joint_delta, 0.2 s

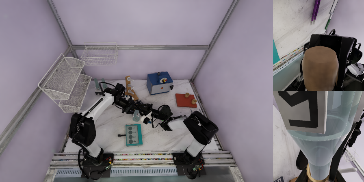R joints 36 99 33 75 -36 -60, 278 34 202, 29 95 11, 36 -22 91, 36. L joints -22 96 81 -64 61 -38, 251 41 213, -25 -85 -47, 29 -53 80, 28. Camera -120 54 882, 63 -1 -78, -1 -100 1

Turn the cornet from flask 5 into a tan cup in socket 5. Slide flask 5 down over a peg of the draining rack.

R498486504469497622488 L508539544406548463487
